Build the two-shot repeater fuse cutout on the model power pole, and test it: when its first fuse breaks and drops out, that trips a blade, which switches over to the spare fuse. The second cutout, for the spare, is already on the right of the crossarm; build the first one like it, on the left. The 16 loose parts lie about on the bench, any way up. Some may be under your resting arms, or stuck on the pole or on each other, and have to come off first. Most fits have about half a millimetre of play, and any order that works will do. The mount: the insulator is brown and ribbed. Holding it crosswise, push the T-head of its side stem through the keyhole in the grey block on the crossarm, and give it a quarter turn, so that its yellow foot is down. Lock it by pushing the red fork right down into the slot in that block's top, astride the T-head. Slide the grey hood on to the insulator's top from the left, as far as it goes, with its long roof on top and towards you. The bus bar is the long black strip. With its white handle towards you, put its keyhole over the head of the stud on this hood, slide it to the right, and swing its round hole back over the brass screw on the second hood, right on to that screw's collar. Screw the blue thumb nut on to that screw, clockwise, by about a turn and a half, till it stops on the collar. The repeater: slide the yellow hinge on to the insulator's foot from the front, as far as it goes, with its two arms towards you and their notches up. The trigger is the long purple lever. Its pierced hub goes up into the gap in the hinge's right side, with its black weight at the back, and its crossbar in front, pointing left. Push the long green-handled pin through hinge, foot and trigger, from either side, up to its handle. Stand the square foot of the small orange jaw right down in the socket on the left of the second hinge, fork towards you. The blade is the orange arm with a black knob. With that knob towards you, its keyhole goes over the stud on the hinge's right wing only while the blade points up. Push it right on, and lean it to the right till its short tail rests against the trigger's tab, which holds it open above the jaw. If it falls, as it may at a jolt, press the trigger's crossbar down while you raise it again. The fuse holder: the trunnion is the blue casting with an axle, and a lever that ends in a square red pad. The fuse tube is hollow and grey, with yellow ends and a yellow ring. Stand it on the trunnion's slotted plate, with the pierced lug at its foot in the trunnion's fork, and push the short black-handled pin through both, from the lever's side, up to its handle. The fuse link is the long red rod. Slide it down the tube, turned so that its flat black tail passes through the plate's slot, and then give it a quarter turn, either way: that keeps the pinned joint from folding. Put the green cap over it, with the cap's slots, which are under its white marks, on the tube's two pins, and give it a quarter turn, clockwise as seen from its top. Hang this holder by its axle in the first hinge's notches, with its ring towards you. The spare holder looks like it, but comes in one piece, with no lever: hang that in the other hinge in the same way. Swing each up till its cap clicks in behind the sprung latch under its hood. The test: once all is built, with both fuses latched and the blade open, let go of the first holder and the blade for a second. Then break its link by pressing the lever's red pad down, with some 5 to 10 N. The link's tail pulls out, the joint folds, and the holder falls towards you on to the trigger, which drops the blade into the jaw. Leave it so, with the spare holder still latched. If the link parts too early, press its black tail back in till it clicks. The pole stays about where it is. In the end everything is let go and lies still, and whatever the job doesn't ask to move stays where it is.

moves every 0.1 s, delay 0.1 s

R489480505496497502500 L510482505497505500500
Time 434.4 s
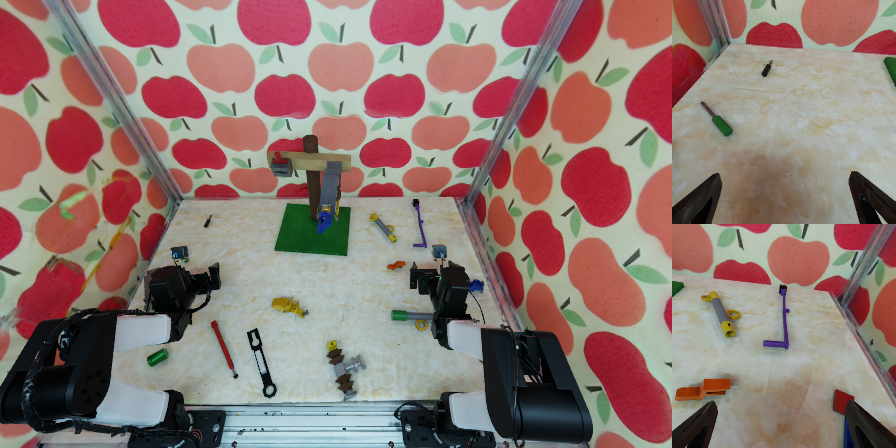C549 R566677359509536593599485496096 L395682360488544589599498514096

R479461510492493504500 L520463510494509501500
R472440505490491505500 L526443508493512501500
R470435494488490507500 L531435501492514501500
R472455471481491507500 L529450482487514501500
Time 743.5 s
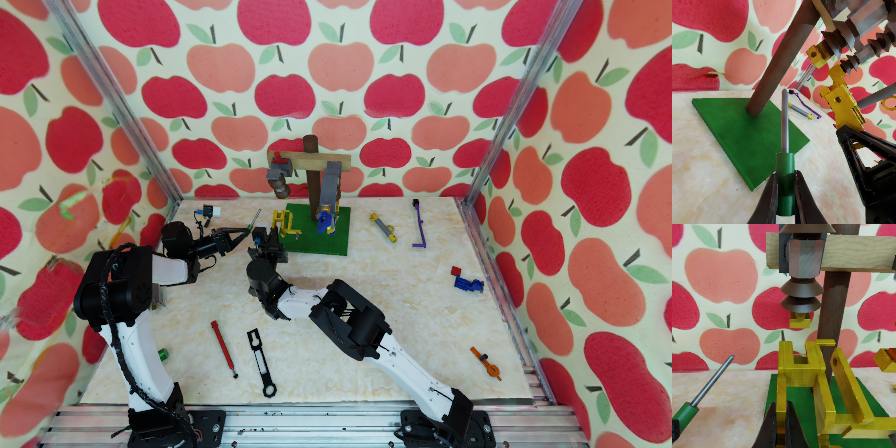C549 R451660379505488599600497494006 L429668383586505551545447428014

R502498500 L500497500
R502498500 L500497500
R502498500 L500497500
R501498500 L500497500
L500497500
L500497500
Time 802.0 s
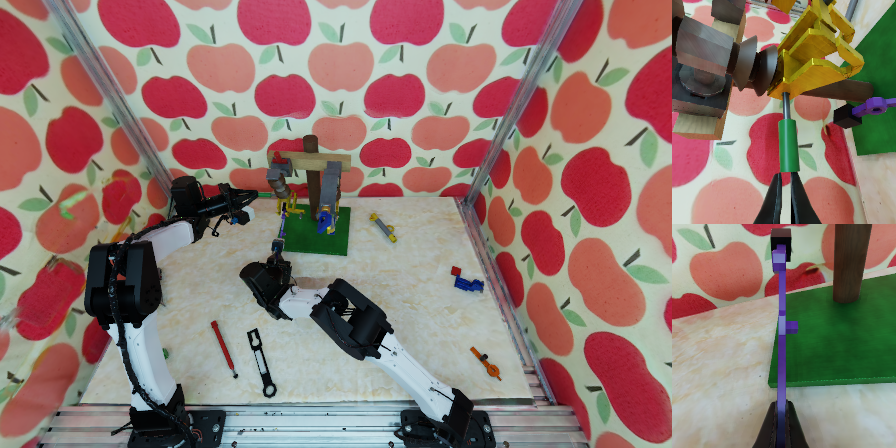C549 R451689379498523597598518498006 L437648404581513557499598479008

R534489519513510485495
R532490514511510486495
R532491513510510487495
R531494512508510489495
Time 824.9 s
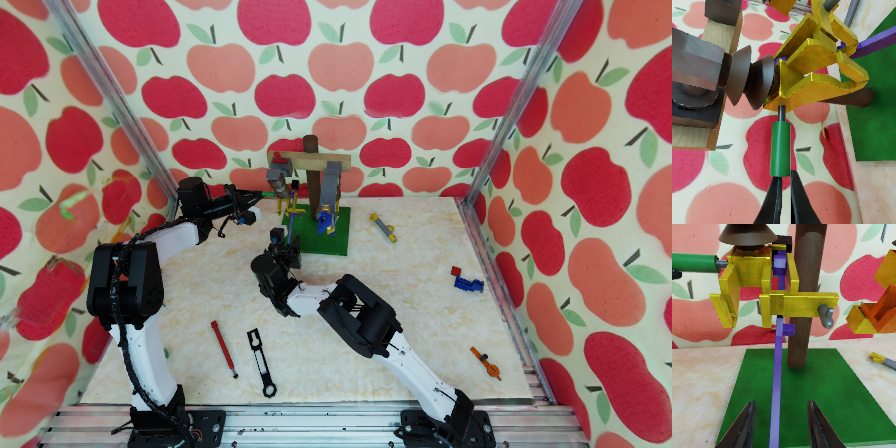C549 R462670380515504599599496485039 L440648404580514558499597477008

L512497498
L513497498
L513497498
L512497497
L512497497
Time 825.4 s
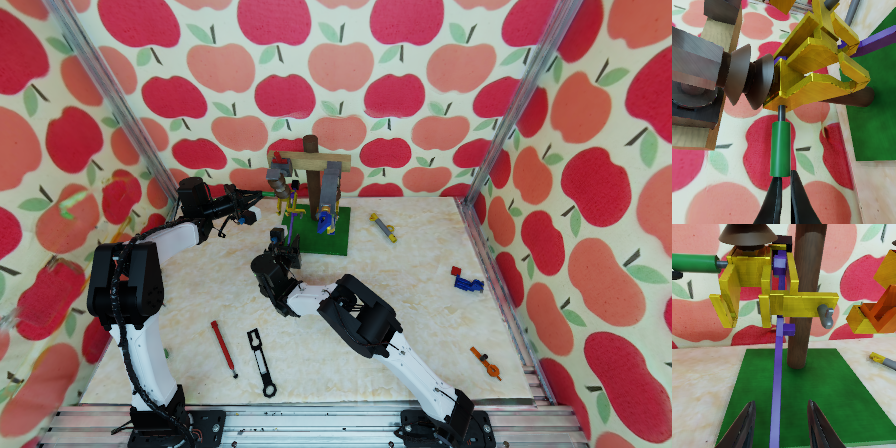C549 R462670380515504599599496485039 L440649405580514559499597477008

L512497497
L512497497502502500500
L512497497502503500500
L512496497502503500500
L512497497502503500500
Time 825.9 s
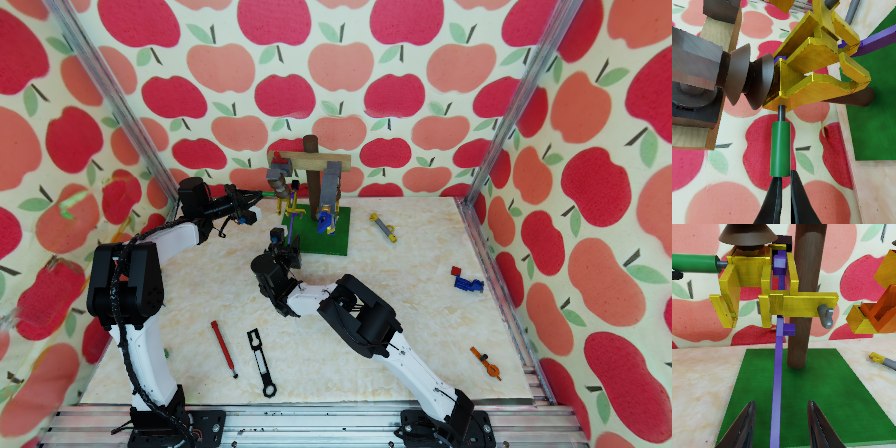C549 R462670380515504599599496485039 L440649405579514559499597477008

L511497497502503500500
L505496498502503500500
L500496499502502500500
L497495499502502500500
L494495500502502500500
L499495499502503500500
L502495499502503500500
L504495499502503500500
L506495499502502500500
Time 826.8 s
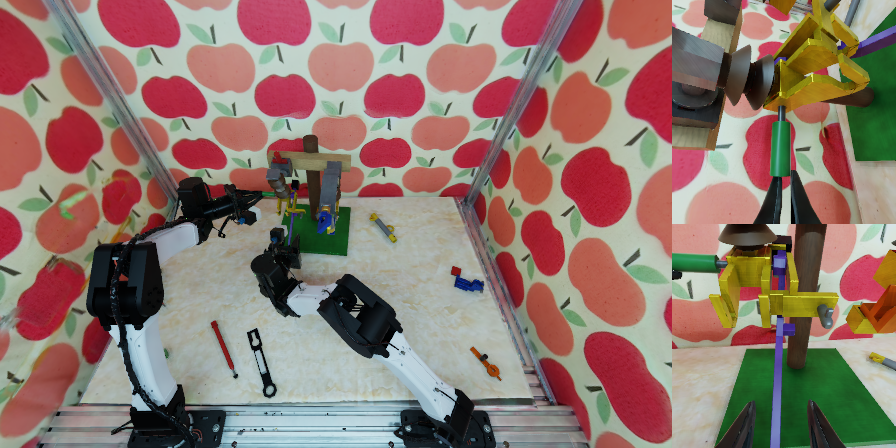C549 R462670380515504599599496485039 L440649404580514559499597477008

L509495499502502500500
L512495498502502500500
L514495498502502500500
L513495498502502500500
L513495498502503500500
L513495497502503500500
L513495497502503500500
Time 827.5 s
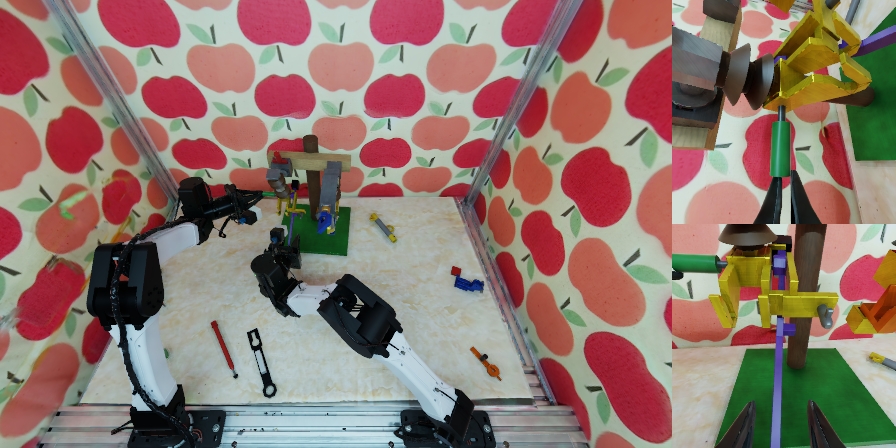C549 R462670380515504599599496485039 L441649405579515559499597477008

L513494497502503500500
L513494497502503500500
L513494497502503500500
L513495497502503500500
L513494497502503500500
L512495497502503500500
L512494497502503500500
L512494497503503500500
L512494497503503500500
L509495497503504500500
L505495498503504500500
L502495498503503500500
L500495499503503500500
L497495499503503500500
L497495499503503500500
L494495500503503500500
L491495500503503500500
L491495501503503500500
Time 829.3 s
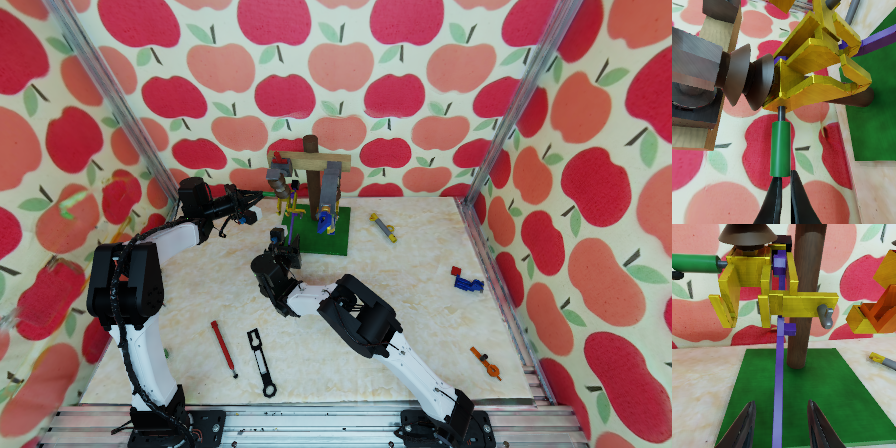C549 R462670380515504599599496485039 L441649404580515559500597476008

L491495501503502500500
L491496502503502500500
L492496502503501501500
L492496502503501501500
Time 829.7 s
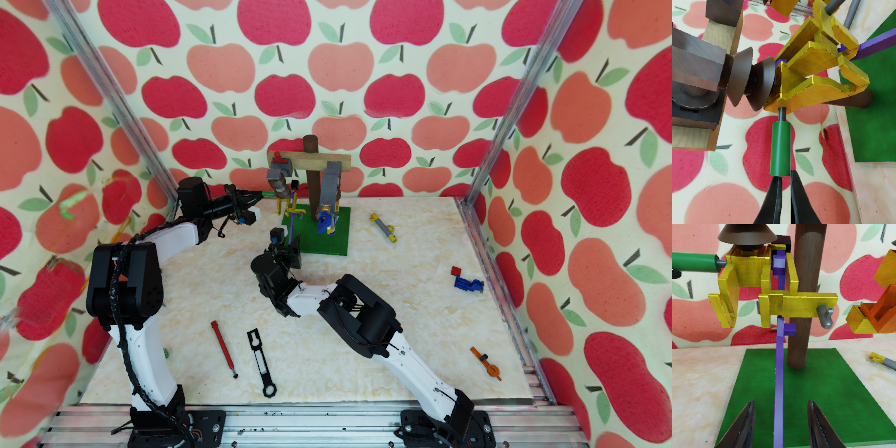C549 R462670380515504599599496485039 L440648404580514558500597477008

L492496503
L492496503
L492496503
L492496503
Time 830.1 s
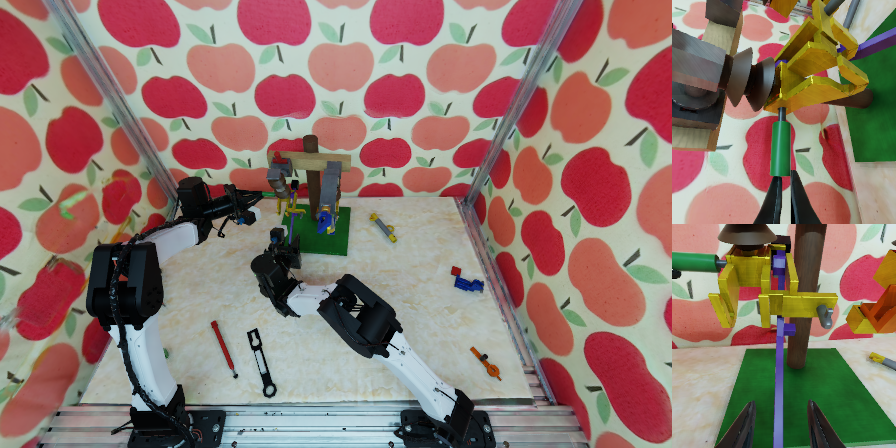C549 R462670380515504599599496485039 L440648404580514558499597477008

L492496503
L493497502
L495499502
L496500502
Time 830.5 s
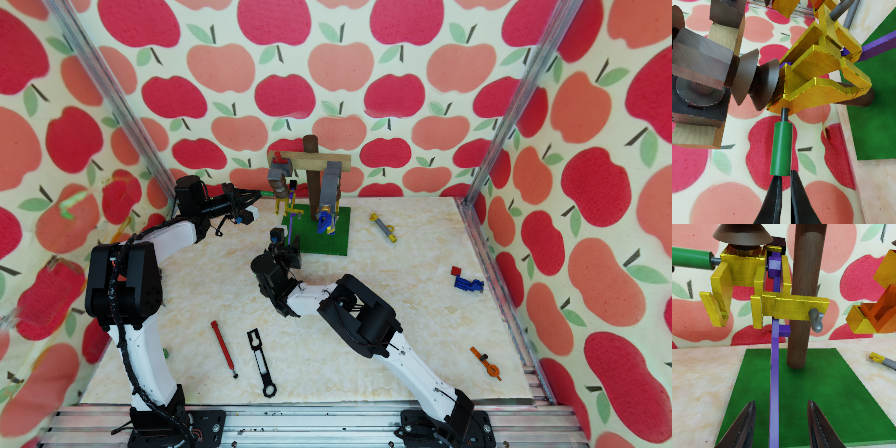C549 R462670380515504599599496485039 L439647404581514557499598478008

L496500503
L497500503
L497500503
L497500503
L497500503
L497500503
L497500503
L497500503
L498501503
L498501502
L499501502
L499501502
L499501502
L498501502
L498501502
L499501502
L500501502
L500501502
hold
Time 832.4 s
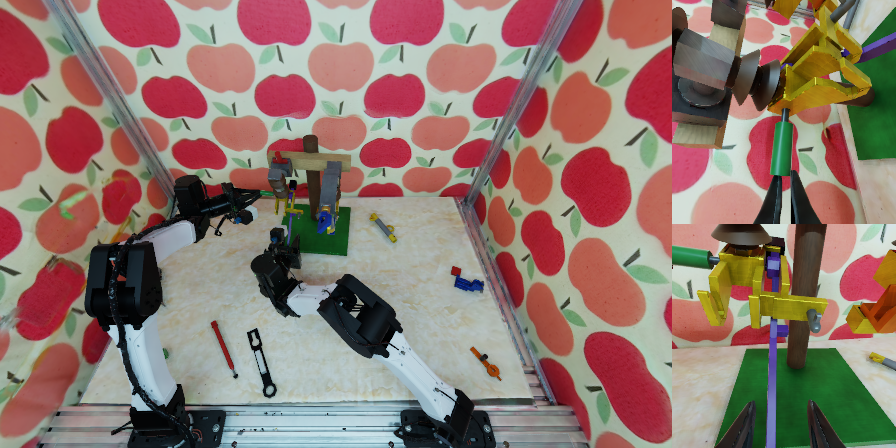C549 R462670380515504599599496485039 L439647404581514556498598478008

L499501502
L499500502
L499500502
L504500501
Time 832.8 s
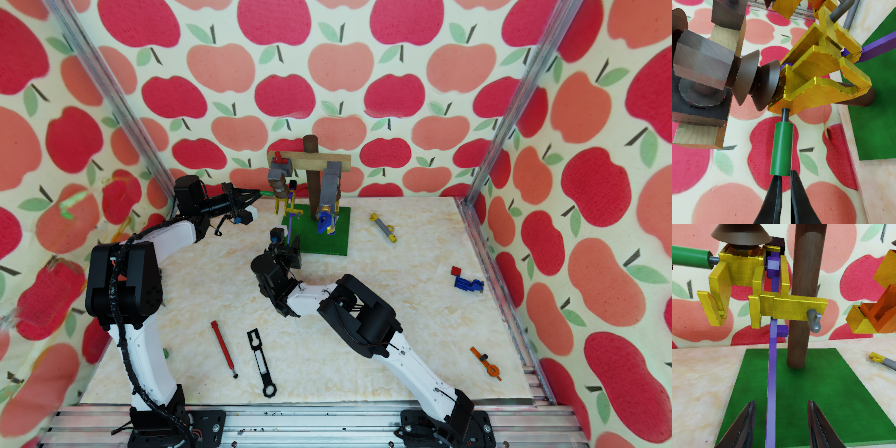C549 R462670380515504599599496485039 L439647404581513556498598479008

L507500500
L507500500
L510500500
L512500500
L514500499
L516500499
L519500498
L521500498499500499500
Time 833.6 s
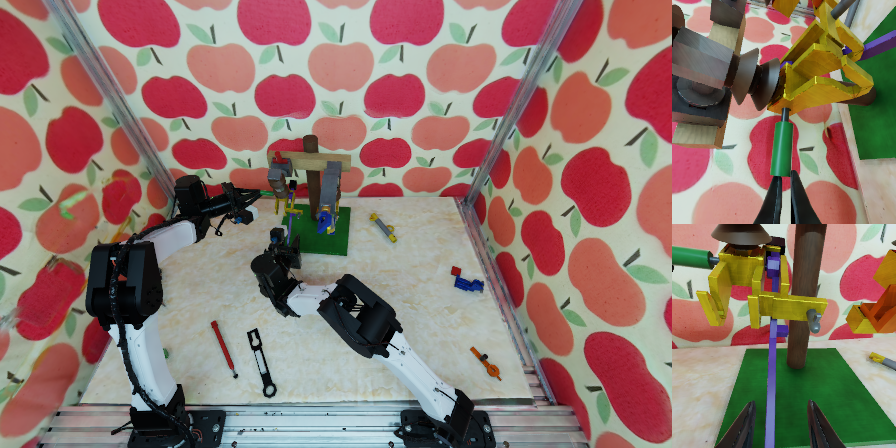C549 R462670380515504599599496485039 L439647404581514557498598479008

L520500497
L520499497
L519499497
L519499497
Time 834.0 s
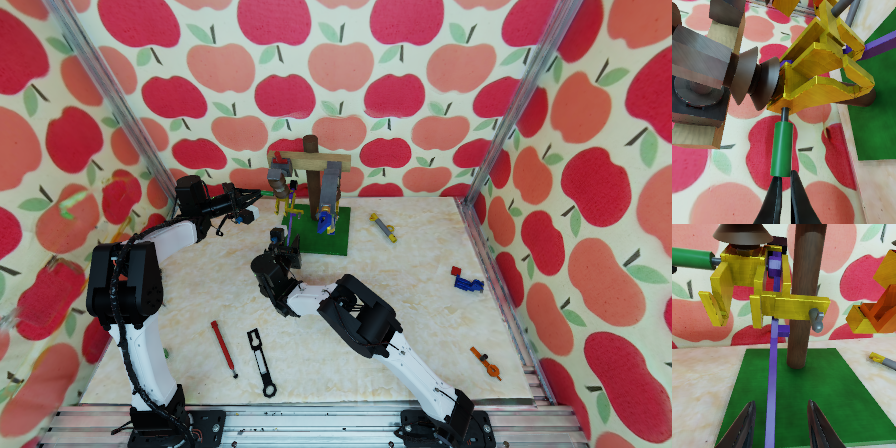C549 R462670380515504599599496485039 L440647405581514557499598478008

L519499497
L519499497
L519499497
L519499497
L519498497
L519499497
L519499497
L519498497
L519498497
L515498497
L510497497
L505496498
L500496498
L500495498
L500495499
L500495499
L504494498
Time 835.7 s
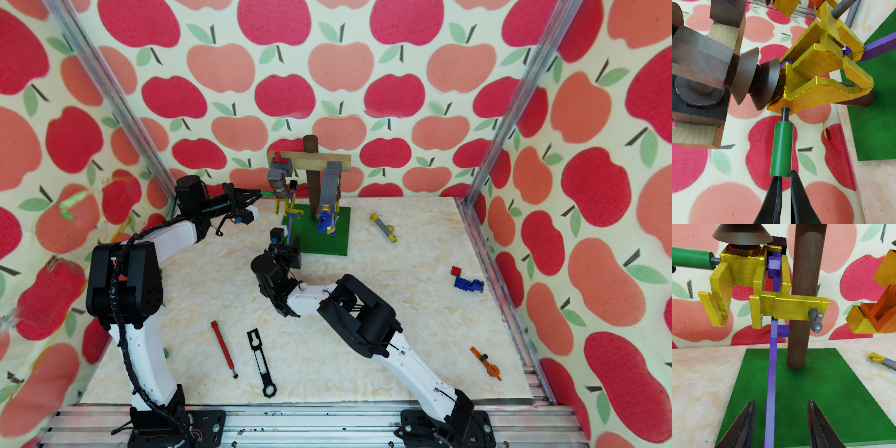C549 R462670380515504599599496485039 L439647404581514557499597478008

L507494498
L508495497
L511494497
L513494497
L516494497
L518494496
L517494496
L517494496
L517494496
L517494496
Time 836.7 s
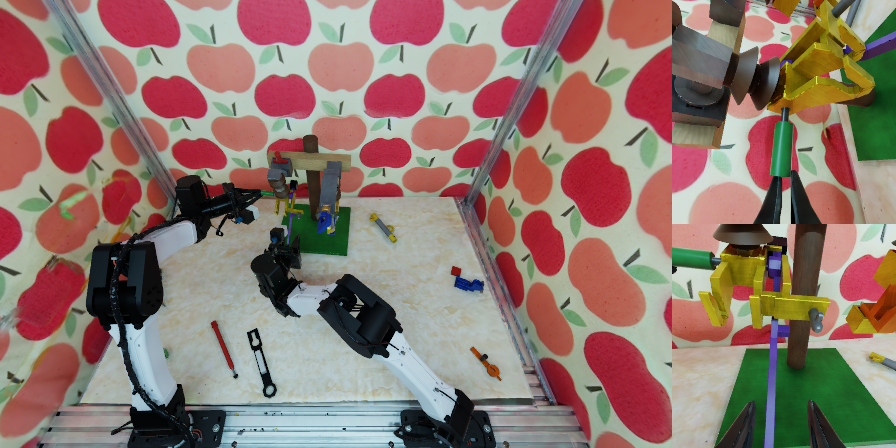C549 R462670380515504599599496485039 L440648405581514557499597477008

L516494496
L515493496
L515493496
L515494496
L515494496
L515493496
L515494496
L515493496
L515493496
L515493496
L512493496
L508494496
L505494497
L503494497
L500494498
L500494498
L497494498
L494494499
L494494499
